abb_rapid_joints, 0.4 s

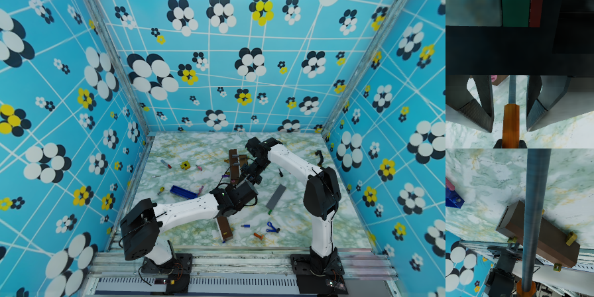R joints 32 118 104 -76 -40 60, 281 -2 145, -33 56 -76, -55 -77 -33, 24. L joints -62 87 61 -31 -31 -10, 256 16 143, 66 -17 -73, -56 -76 -33, 12. Camera -118 69 883, 64 1 -77, 1 -100 -1
T_ROB_R: MoveAbsJ [32.3,118.0,103.7,-75.9,-39.8,59.7], vmax, fine, tool0;
T_ROB_R: g_MoveTo 24.0;
T_ROB_L: MoveAbsJ [-62.2,87.3,60.8,-31.0,-30.7,-9.7], vmax, fine, tool0;
T_ROB_L: g_MoveTo 11.8;

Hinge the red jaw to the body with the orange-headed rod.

T_ROB_R: MoveAbsJ [30.3,118.6,107.0,-80.2,-39.8,57.6], vmax, fine, tool0;
T_ROB_R: g_MoveTo 25.5;
T_ROB_L: MoveAbsJ [-62.3,87.0,61.0,-31.0,-30.8,-9.6], vmax, fine, tool0;
T_ROB_L: g_MoveTo 0.0;
